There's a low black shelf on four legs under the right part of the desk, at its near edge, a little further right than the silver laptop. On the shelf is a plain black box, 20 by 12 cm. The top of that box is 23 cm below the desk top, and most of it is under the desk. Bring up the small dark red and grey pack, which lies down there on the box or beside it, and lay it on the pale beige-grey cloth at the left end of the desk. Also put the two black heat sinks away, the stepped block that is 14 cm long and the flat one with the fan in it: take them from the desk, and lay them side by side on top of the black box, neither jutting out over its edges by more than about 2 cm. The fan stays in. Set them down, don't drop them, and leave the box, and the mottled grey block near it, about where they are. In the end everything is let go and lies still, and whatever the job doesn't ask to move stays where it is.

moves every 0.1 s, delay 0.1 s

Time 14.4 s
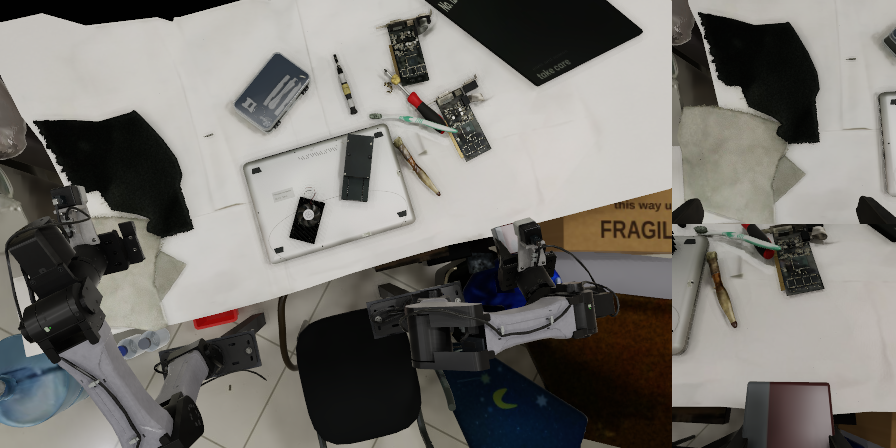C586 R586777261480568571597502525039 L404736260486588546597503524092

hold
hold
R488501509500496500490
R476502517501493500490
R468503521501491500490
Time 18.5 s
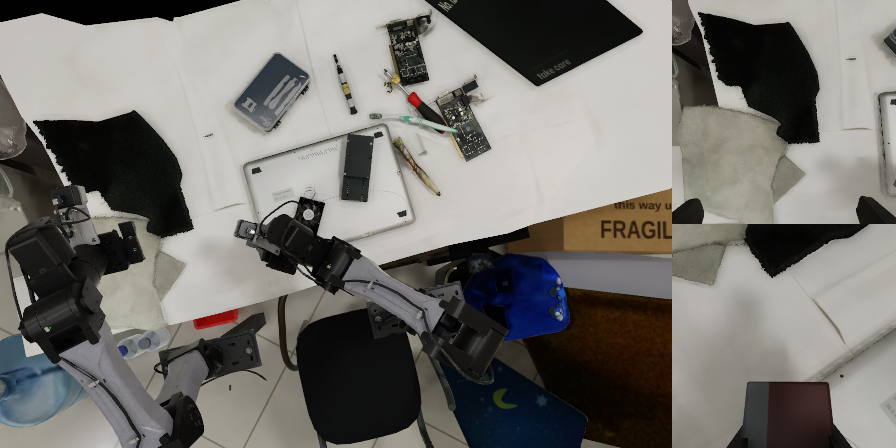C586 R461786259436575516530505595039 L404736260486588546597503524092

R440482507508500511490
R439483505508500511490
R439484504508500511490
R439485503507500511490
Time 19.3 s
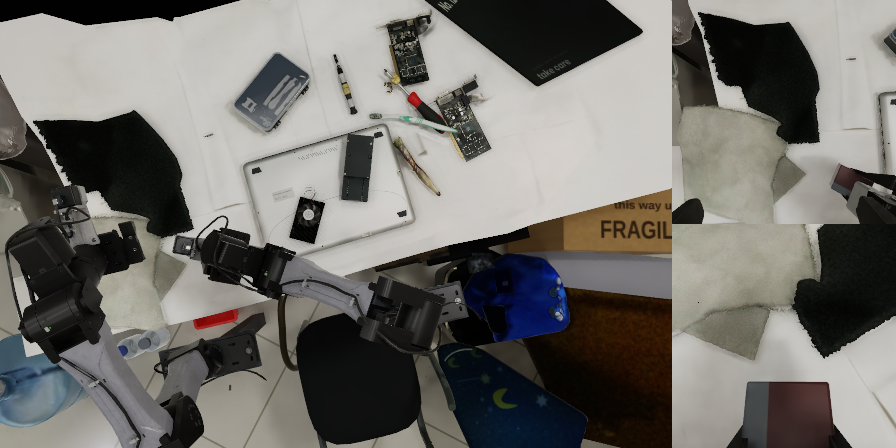C586 R432786253433574512522504598039 L404736260486588546597503524092

R440491499505500510490
R440492498505500510490
R441493498505500509490
R444496497504500508490
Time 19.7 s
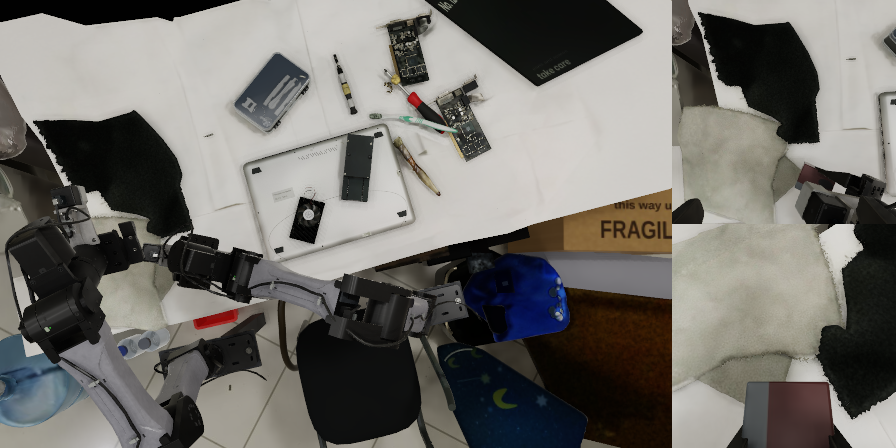C586 R417786250431571511519503598039 L404736260486588546597503524092

R445500496504500507490
R447504496504501506490
R448507495503501505490
R449510495503500504490
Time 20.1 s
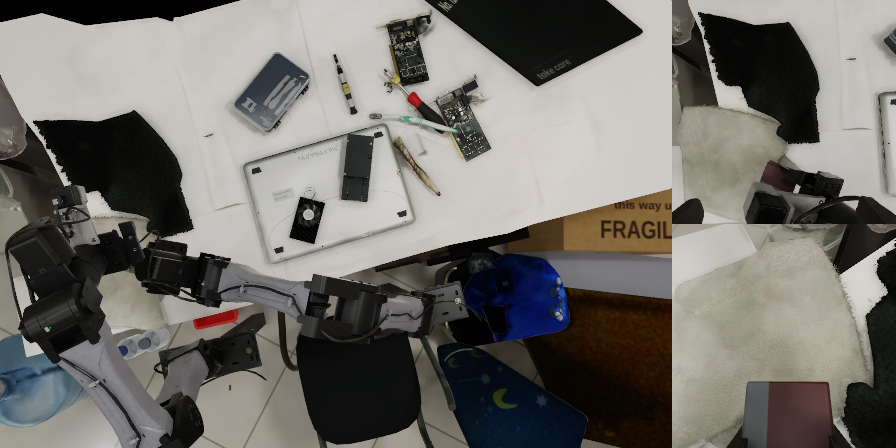C586 R403785247428569510516503599039 L404736260486588546597503524092

R449513495503500504490
R457513497503501504490
R464516499503501503490
R469519500503502503490
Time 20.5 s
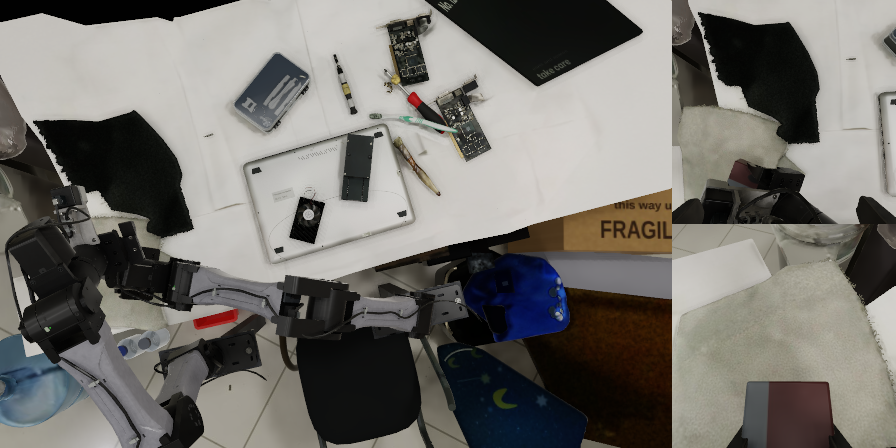C586 R388788244427568508513503599039 L404736260486588546597503524092

R469518502503502505490
R471518502503502507490
R476519502503502507490
R479518503503502507490
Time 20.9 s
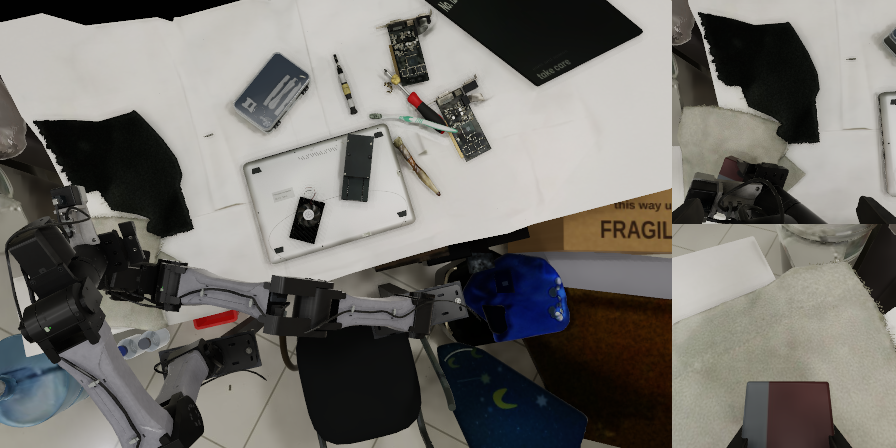C586 R383792243428569507513503599039 L404736260486588546597503524092

R480510504504502508490
R480505504504502510490
R480502504504502511490
R480502504504502511490
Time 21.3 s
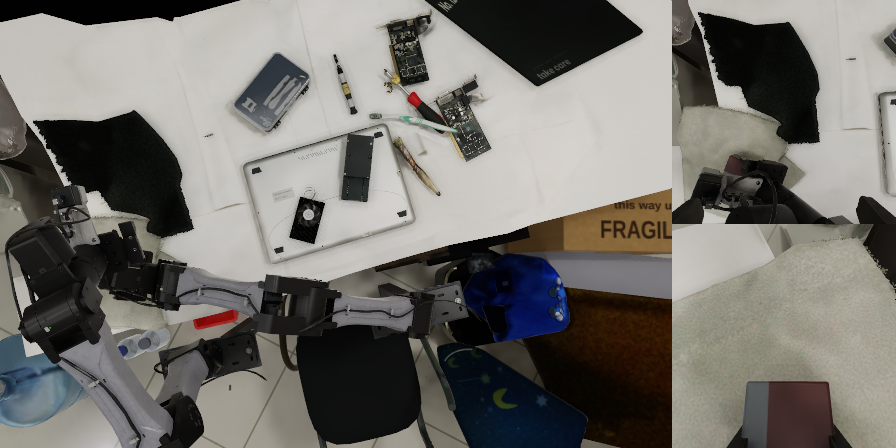C586 R383798243430571507513503599039 L404736260486588546597503524092

R482507504504502509490
R485511503504502507490
R487514503503502506490
R488514503503502505490
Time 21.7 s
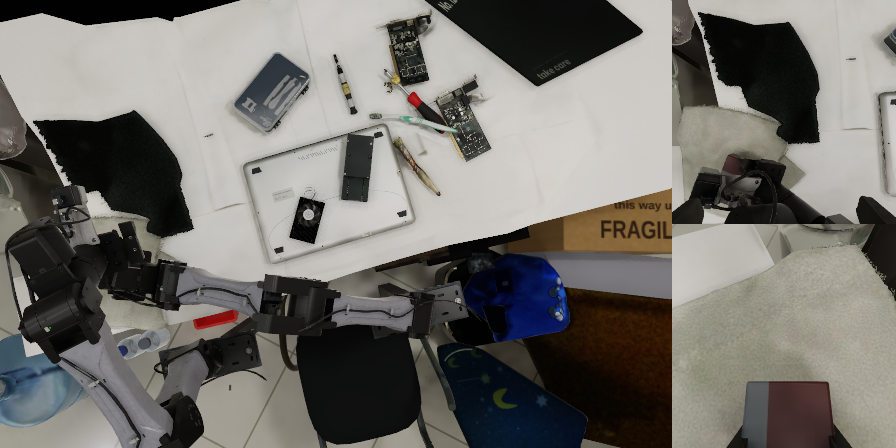C586 R382799243429570507513503599039 L404736260486588546597503524092

R488511503503502506490
R487510503503501506490
R487509503503501506490
R487509503503501506490
R487509503504502506490
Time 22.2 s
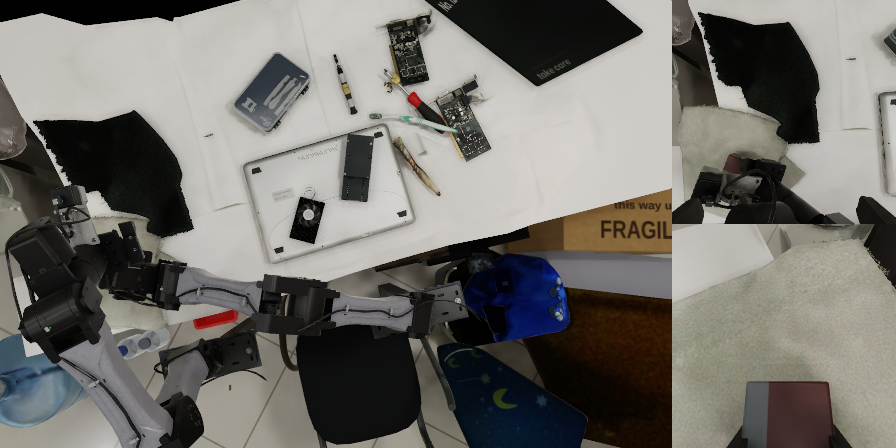C586 R382800243429570507513503599039 L404736260486588546597503524092

R487508503504501507490
R487505503503501507490
R488498503503501507490
R492498502502501505490
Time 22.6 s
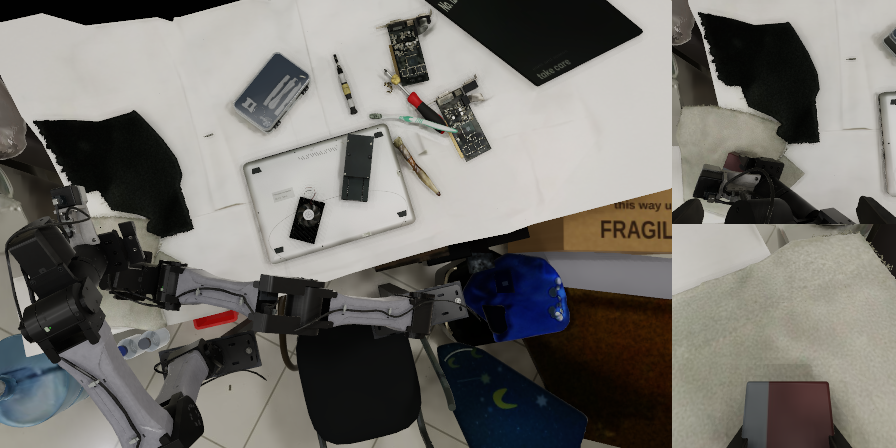C586 R381802243429570509514502599039 L404736260486588546597503524092

R495497501502500504490
R497497501
R498497501
R499498500
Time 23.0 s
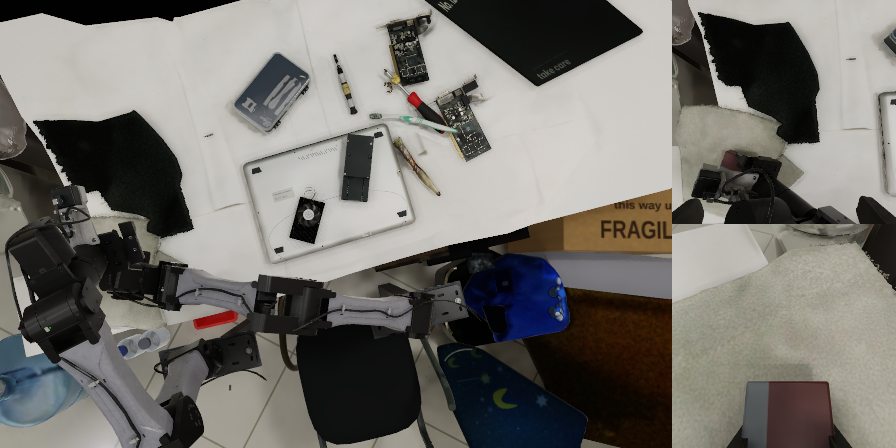C586 R379802244426567510515501599039 L404736260486588546597503524092

hold
hold
hold
hold
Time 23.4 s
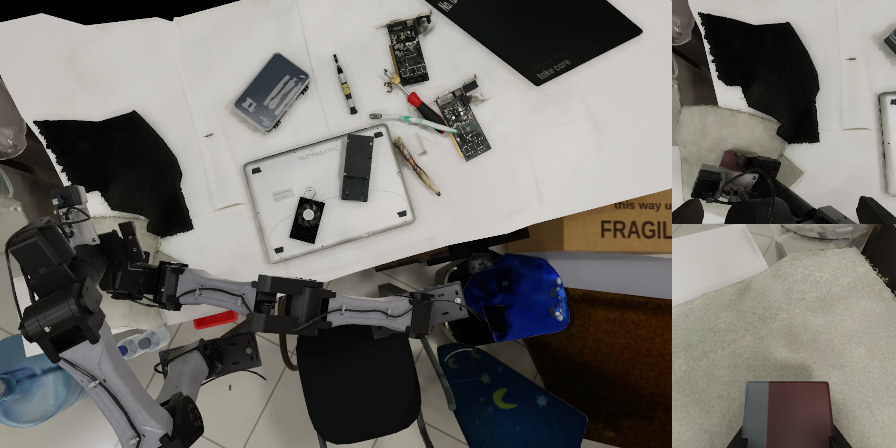C586 R379802244426566510515501599039 L404736260486588546597503524092

hold
hold
R500499500500500500537
R500499500500500500537
R500499500500500500523
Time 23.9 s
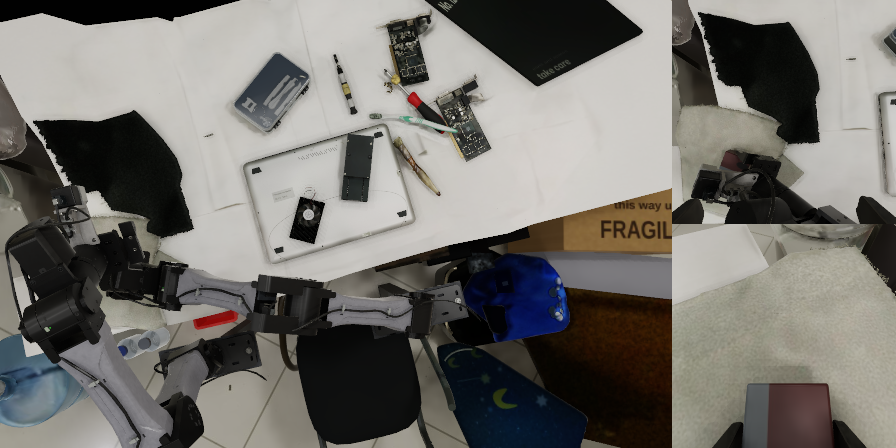C586 R379802244426566510514501599062 L404736260486588546597503524092

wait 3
R501488500
R502478500500501500500
R508468499
R514458499
R525453502499505501500
